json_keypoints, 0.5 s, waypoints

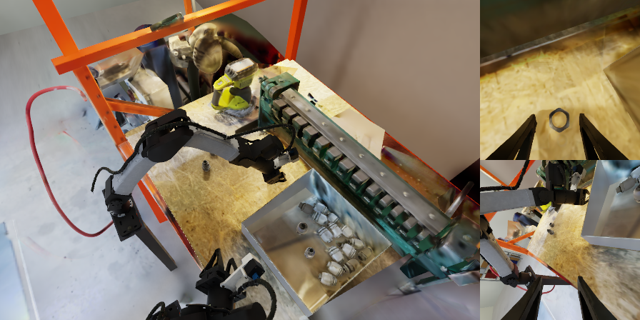R 198 -137 187, 51 77 -38, 42 -61 -67, 46. L 546 60 14, 61 -21 -76, -32 -95 0, 57. Camera 137 -301 875, 30 47 -83, 85 -52 1
{"right": {"points": [136.7, -229.5, 232.4, 184.3, -116.9, 208.8, 212.1, -157.3, 164.6]}, "left": {"points": [473.2, 84.7, 105.5, 534.0, 23.3, 13.8, 558.8, 96.1, 13.7]}}

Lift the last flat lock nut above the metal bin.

{"right": {"points": [136.7, -229.4, 232.5, 184.2, -116.7, 208.9, 212.2, -157.4, 164.4]}, "left": {"points": [473.2, 84.4, 105.1, 540.8, 41.9, 13.7, 552.8, 77.2, 13.7]}}
